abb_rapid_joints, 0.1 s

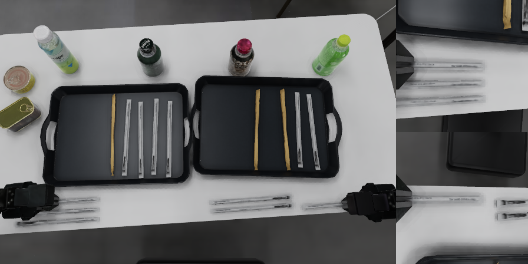R joints -47 -72 88 -83 -10 -3 45, 338 -387 20, -2 31 -95, 100 7 0, 7. L joints -42 72 -81 -87 13 5 -44, 342 393 21, 3 -31 -95, -100 -7 -1, 7. Camera 300 3 869, 26 1 -96, 0 -100 -1
T_ROB_R: MoveAbsJ [-47.5,-71.8,87.9,-83.5,-9.8,-2.9,45.5], vmax, fine, tool0;
T_ROB_R: g_MoveTo 7.3;
T_ROB_L: MoveAbsJ [-42.2,72.4,-81.3,-87.4,12.9,5.4,-43.6], vmax, fine, tool0;
T_ROB_L: g_MoveTo 7.3;

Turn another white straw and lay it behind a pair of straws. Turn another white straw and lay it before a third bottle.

T_ROB_R: MoveAbsJ [-47.3,-71.8,87.8,-83.5,-9.7,-3.0,45.5], vmax, fine, tool0;
T_ROB_R: g_MoveTo 4.2;
T_ROB_L: MoveAbsJ [-42.1,72.1,-81.4,-87.1,12.8,5.4,-43.5], vmax, fine, tool0;
T_ROB_L: g_MoveTo 5.3;
